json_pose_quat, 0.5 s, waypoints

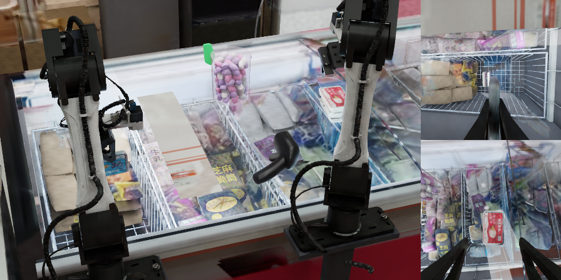R 415 -421 535, 55 -5 -83, -7 -100 2, 84. L 391 152 427, 8 -38 -92, -100 1 -9, 15. Camera -874 312 1351, 78 -25 -58, -30 -95 0
{"right": {"position": [0.415, -0.421, 0.535], "rotation": [0.019, 0.957, -0.033, 0.287], "gripper": 0.084}, "left": {"position": [0.391, 0.152, 0.427], "rotation": [0.105, 0.684, -0.702, 0.170], "gripper": 0.015}}

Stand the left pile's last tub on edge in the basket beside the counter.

{"right": {"position": [0.399, -0.418, 0.523], "rotation": [0.004, 0.969, -0.045, 0.244], "gripper": 0.086}, "left": {"position": [0.392, 0.164, 0.336], "rotation": [0.077, 0.702, -0.687, 0.172], "gripper": 0.012}}
